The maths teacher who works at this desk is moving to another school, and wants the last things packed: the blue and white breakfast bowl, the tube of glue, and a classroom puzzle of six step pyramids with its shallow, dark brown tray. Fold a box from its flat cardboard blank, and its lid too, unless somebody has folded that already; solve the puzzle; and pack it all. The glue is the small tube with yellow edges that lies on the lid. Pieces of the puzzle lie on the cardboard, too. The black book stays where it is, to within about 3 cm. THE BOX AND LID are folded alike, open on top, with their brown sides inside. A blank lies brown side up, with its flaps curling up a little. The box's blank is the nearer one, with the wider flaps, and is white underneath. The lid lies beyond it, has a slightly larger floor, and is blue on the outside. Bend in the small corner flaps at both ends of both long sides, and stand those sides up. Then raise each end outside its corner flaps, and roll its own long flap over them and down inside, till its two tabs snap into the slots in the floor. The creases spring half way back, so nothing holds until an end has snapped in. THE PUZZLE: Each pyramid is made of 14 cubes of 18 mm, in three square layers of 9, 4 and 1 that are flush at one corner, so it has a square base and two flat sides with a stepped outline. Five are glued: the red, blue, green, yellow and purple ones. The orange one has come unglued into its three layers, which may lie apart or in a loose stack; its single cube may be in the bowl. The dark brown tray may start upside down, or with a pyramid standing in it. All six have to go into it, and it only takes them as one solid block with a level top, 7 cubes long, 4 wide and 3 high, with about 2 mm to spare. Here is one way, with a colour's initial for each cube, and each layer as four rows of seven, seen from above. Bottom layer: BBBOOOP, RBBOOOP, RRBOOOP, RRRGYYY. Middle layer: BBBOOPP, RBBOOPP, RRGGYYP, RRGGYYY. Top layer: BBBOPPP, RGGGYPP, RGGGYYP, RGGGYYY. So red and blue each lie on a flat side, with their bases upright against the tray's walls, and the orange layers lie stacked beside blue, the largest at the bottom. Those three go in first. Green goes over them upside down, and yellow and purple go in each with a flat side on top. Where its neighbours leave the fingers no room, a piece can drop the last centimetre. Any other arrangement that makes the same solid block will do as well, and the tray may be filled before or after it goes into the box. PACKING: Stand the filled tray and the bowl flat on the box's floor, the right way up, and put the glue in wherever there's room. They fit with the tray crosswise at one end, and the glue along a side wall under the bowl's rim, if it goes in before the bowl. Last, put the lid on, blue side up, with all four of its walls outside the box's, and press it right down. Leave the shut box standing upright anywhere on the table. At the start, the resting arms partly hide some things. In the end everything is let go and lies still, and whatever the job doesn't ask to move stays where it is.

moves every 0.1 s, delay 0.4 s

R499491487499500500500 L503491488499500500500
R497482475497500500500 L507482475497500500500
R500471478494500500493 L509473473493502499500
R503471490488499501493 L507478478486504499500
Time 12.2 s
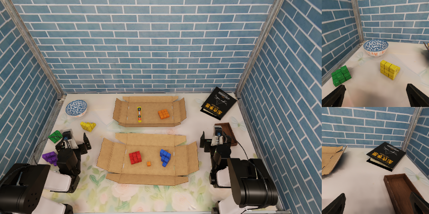C550 R563698377508517598599490493092 L394697368468516594595504531091

R508498503469498501485 L503501477468507501500
R511518508454496502489 L503517474454511503500
R512531509441495503484 L504530464437517503500
R511539506434493504489 L507538456425522503500
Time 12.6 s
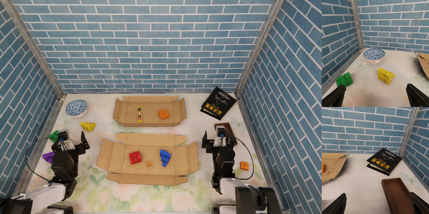C550 R563684371508513599599490493086 L397681361471509595596500529091

R509541502433493505483 L510538450422525501500
R507539494436493506488 L513536445422526499500
R509535488435493505483 L514532440425526497500
R513530487433494504489 L515525436430526496500
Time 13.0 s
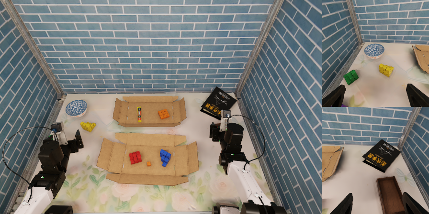C550 R569681382508551586599489497066 L396676358477539589597510520091

R511527483440495504484 L513519434435524497500
R508527474447495503489 L511511435439523499500
R502534461460496503494 L508506447456517499500
R499538463472497502500 L505502458471511499500
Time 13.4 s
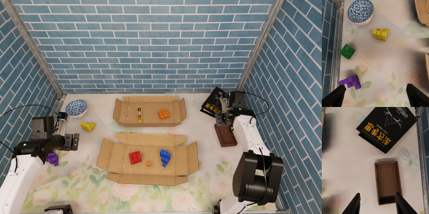C550 R575688392503590544600493507045 L397681352492587549599514491091

R498528468482498502500 L503499468484506500500
R499516479489499501500 L502496478490504500500
R498503489494499501500 L502497486494502500500
R495497491496499501500 L503498489496501499500
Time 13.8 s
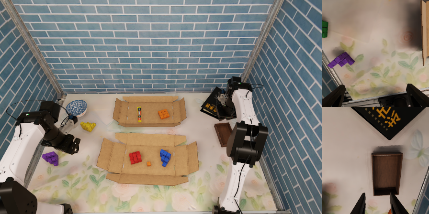C550 R577698391501600508599498512035 L399685342499600507596503471091

R496497491496499501500 L503498490496501499500
R497498491496499501500 L503498490496501499500
R499498491496499501500 L503498490496501499500
R498498491496499501500 L503498490496501499500
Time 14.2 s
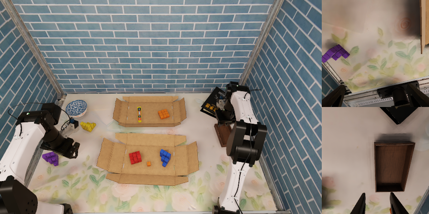C550 R577701388501600503599499512035 L399685339499600503595502469091

R498498492496499501500 L503498490496501499500
R498498492496499501500 L502498491497501499500
R498498492497499501500 L502498494
R498498492497499501500 L501498497
R498498493497499501500 L501498498
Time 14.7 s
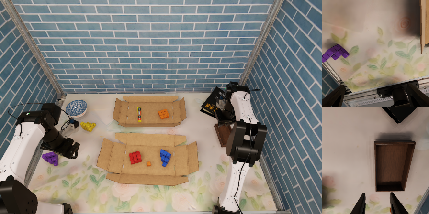C550 R577701388500600502599499512035 L399685338499600501595501469091

R498498493497499501500 L501498499
R498498493497499501500 L501498499
R498498493497499501500 L501498499
R498498493497499501500 L501498499
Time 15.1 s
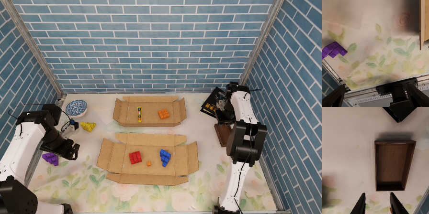C550 R577701388500600502599499512035 L399685337499600499595500469091

R498498493497499501500 L501498499
R499498495 L501498499
R499498497 L501498499
R499498499
R499498500
R499497500
R499498500
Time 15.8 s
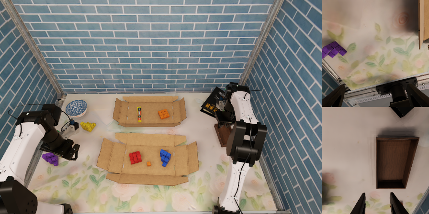C550 R576701386500600499599500513035 L400685336500600499595500469091

R500498501
R500498501
R500497501
R499498501
R499498501
R499498501
R500498501
R501517502499501500500
R503536502499502499500
R502545503
R501546505
R502538509501502499500
R502534508502503499500
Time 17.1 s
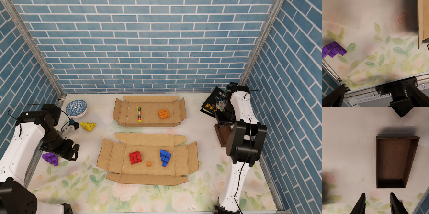C550 R576703386500600499599500513035 L400684336500600500595500468091

R502531505501503499500
R501530503
R502522503
R502516502
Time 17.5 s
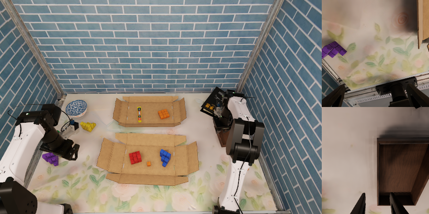C550 R576714386500600497599501513035 L400684336500600500595500468091

R500505504501501500500
R498499504
R499500503
R499500503
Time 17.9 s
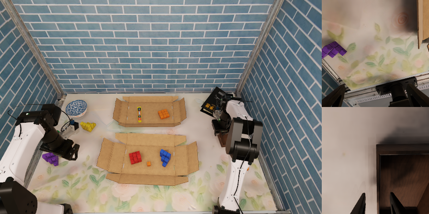C550 R577720387500600498599500512035 L400684336500600500595500468091

R499501501
R499502500
R499503500
R499503500
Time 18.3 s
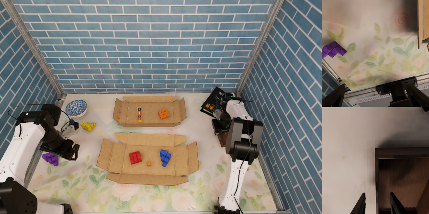C550 R577720388500600499599500512035 L400684336500600500595500468091

R499503500
R499503500
R499503500
R499503500
R499503500
R499502500
R499502500
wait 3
R501502499502500499500
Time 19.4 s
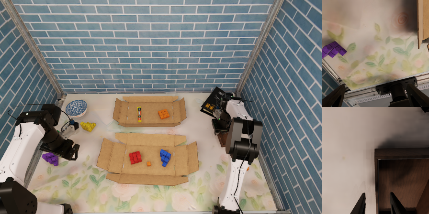C550 R577720388500600499599500512035 L400684336500600500595500468091

R502503498503499499500
R502503498
R502498499
R501494502503499499500
R499495502502500500500
R499495501
R499495501
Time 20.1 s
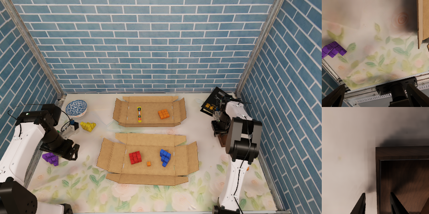C550 R576723387500600498599500511035 L400684336500600500595500468091

R499495501
R499495501
R499495501
R499495501
R499495501
R499495501
R499495501
R499496501
R499498500
hold
R499501499
hold
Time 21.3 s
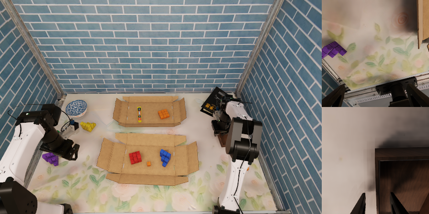C550 R577721387500600500599500511035 L400684336500600500595500468091

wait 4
R499501499500499500492
R499501499500499500492
R500501499500500500484
R500500500500500500484
R501499501501500500486
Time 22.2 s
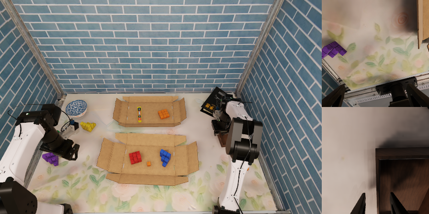C550 R576721387500600500599500512033 L400684336500600500595500468091

R500500501501500500490
R501499501501500500492
hold
hold
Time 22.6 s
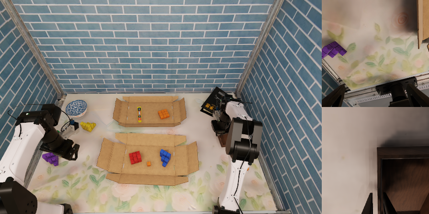C550 R576721387500600499599500512010 L400684336500600500595500468091

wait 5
R501476500
R502453500
R502432500500500499497
R502421499
R490429485497496499497
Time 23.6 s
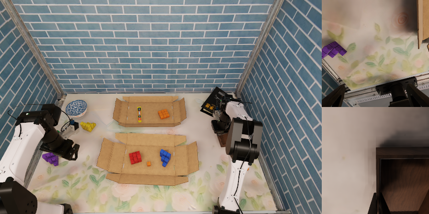C550 R576721387500600500599500512003 L400684336500600500595500468091

R479442472494492500497
R459469453491484500497
R447488445492478499497
R440499440494475499497
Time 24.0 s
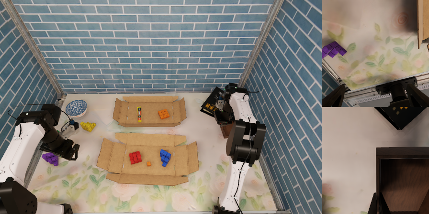C550 R577698391501600507599498512004 L400684336500600500595500468091

R441501446498474498497
R443501455501475499497
R444501457502476499497
R443502457501476499497
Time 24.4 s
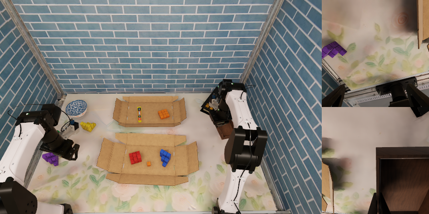C550 R560690374499600499595501530004 L400684336500600500595500468091

R443502455501477498497
R443503454501478498497
R444503454501479498497
R445502454500480498497
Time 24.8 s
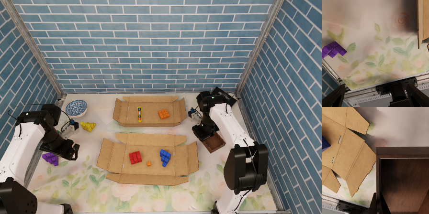C550 R540690356499600500583501556004 L400684336500600500595500468091

R445502455500481497497
R442501456501481498497
R439501457501481498497
R440501457501482497497
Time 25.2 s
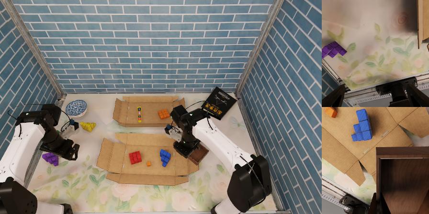C550 R520690339499600500562501578004 L400684336500600500595500468091

R439502457501482496497
R442504455500482495497
R444505454500481494497
R447505457500481495497
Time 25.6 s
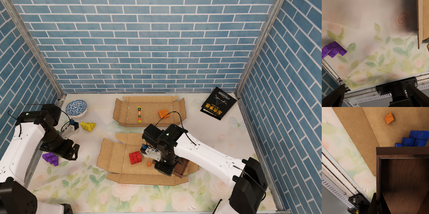C550 R502689323498600500542501591004 L400684336500600500595500468091

R449506459501481495497
R457512468502485497497
R462518476502487498497
R478534486502491496497
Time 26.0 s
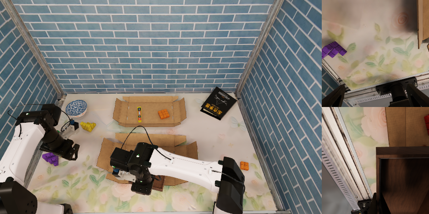C550 R479689304498600499514501599004 L400684336500600500595500468091

R486546492502493495497
R493552497502495495497
R496555500502497496497
R494553503502498498497
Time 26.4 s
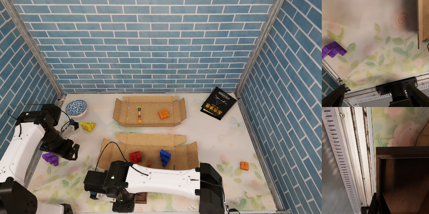C550 R467692293499600499499501600004 L400684336500600500595500468091

R493550503
R492542504
R492535504
R493528504
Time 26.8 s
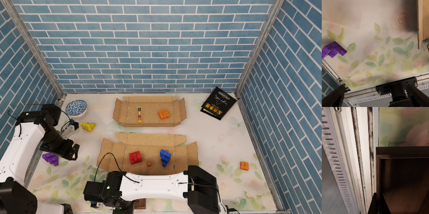C550 R468706291503600499497501600004 L400684336500600500595500468091

R495526504502498498497
R499525503502498497497
R500526503502498497497
R502525503502498496497
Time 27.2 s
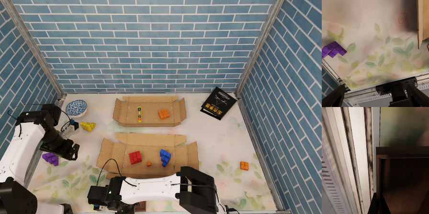C550 R466714291500600499497501600004 L400684336500600500595500468091

R501525503502498496497
R501521503502498496497
R502518503502499496497
R501512505501500497497
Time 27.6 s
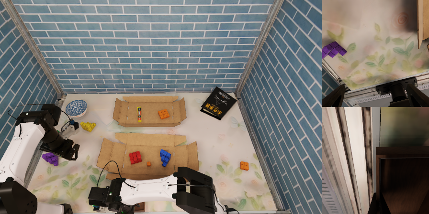C550 R466718291499600499497501600004 L400684336500600500595500468091

R500507507501501498497
R501507506
R501508505
R501507504
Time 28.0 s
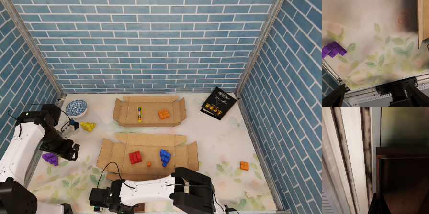C550 R465719291499600499496501600004 L400684336500600500595500468091

R501508504
R501508504
R501508504
R501508504
R501507504
R501507504
R501507504
R501506503
R501506503
R500506503
R500506503
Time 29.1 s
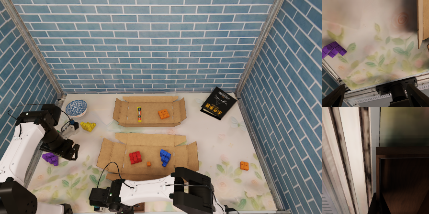C550 R465720292499600499497501600004 L400684336500600500595500468091

R501506503
R500506503
R500505503
R500505503
R500505503
R500505503
R500505503
R500504502
R499502502
R499499501
R498498501
R498498501
R498498501501499501517 L499500524500482501492
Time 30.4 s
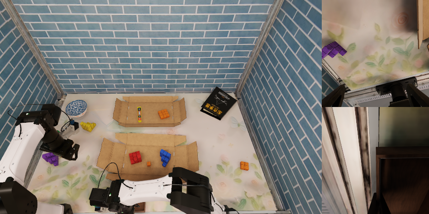C550 R466722292501600499497501600004 L400684336500600500595500468091

R498498501501499501517 L498500547500463501492
R499498501501499501513 L497500565499448501487
R498499501 L496502567498440501491
R498498501 L496501565498437501487
R499499500 L496500563498435501491
R498480498 L497501561501434500487
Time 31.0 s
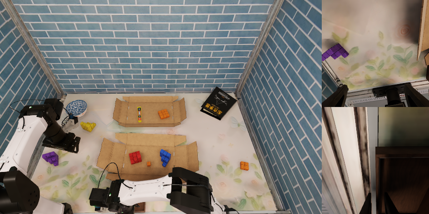C550 R466722292501600500497500600019 L399684349500600499600500491080

R497462496500498502500 L497502560504434499491
R497448497500498502500 L497506552505438497489
R501443498 L497511549505442496493
R507456497 L498528530498457497500
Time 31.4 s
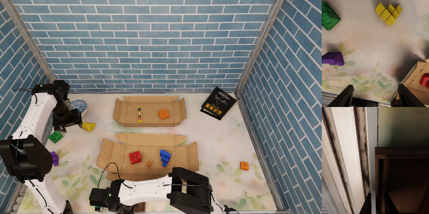C550 R466721292501600500497500600019 L398684375500600503587498549063

R510472497 L499542515492471498500
R511486497 L500537500491484499500
R508491497 L500523498494491500500
R505494499 L499507499498495500500
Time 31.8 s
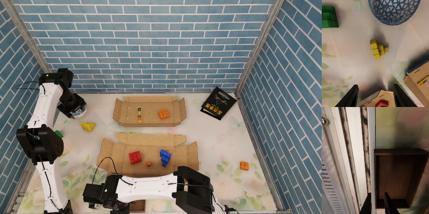C550 R462710293498600500497500600019 L397685392500599512554490583052

R505497502500500500500 L498499501500498500500
R504497502
R504497500
R504497499 L498504497
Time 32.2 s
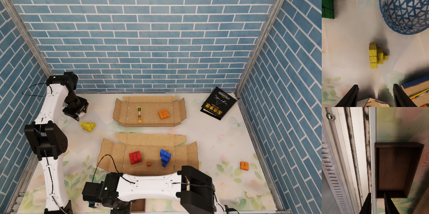C550 R464707293501600500497500600019 L397693394500600506539494592052

R504497499 L498505497497499501500
R504497499 L498505497
R504497499 L498505497
R504497499 L498505497
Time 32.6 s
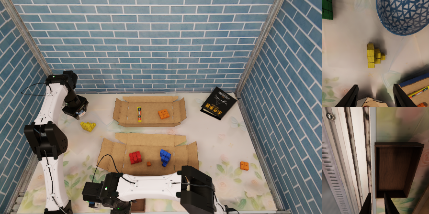C550 R464707293501600500497500600019 L397692395500600509539492592052

R503496499 L498505497
R501495500 L498505497
R500495500 L498506497
R500496500 L498505497
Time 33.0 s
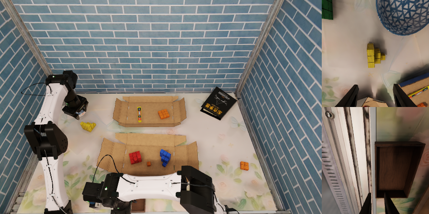C550 R465708292502600500496500600019 L397692395500600509539492592052

R500495500 L498505497
R500496500 L498505497
R500496500 L498505497
R500496500 L498506497
R500496500 L498505498
R500496500 L498504498
R500496500 L498504498
R500497500 L498504498
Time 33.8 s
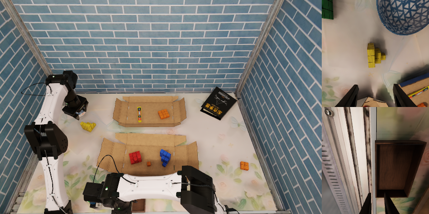C550 R465707292501600500496500600019 L397692395500600508539492592052

L498503498
L498503498
L498503498
L498503498
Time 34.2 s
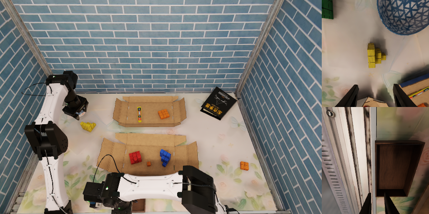C550 R465706292500600500496500600019 L397692395500600508539493592052

L498503498
L498503498
L498503499
L498503499
L498521498496499501500
L498539498493500501500
L497548498492500501500
L495545501494500501500
L495537503
L495531503
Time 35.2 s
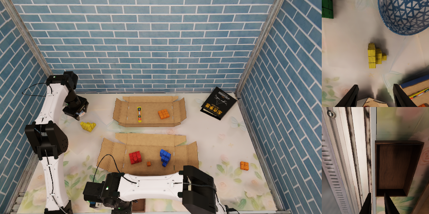C550 R465706292500600500496500600019 L397696394501600504538496592052

L496527503
L496522503
L496513504
L497507503
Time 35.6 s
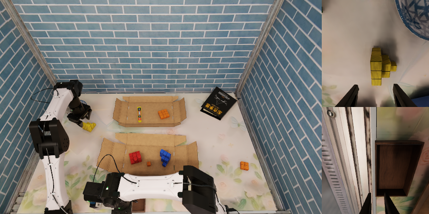C550 R465706292500600500496500600019 L397709393501600497538502592052

L496499503
L496496503503500501500
L496496503
L496496503
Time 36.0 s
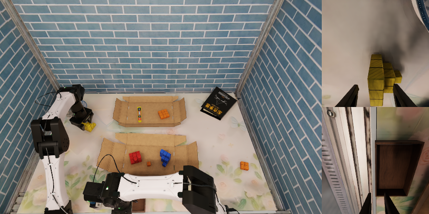C550 R465706292501600500496500600019 L397714393501600497538502592052

L496496503
L496496503
L496496503
L496496503
L497496501
L497496499
L497495498
L497494498
L497494498
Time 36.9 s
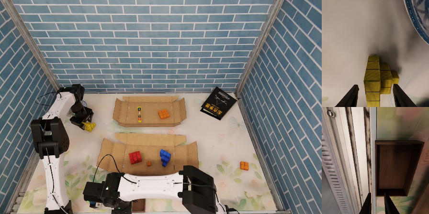C550 R465706292501600500496500600019 L397715394501600499538500592052

L497493498
L498493498
L498493498
L498493498
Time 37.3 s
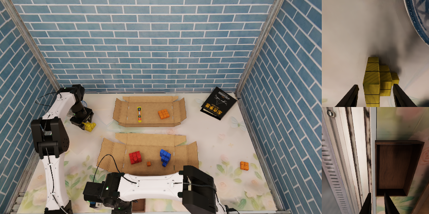C550 R465706292501600500496500600019 L397715394501600500538500592052

L498493498
L498493498
L498493498
L498494498
L499497498
L500500497
L500500497
L500500497
L500500497
L500500497
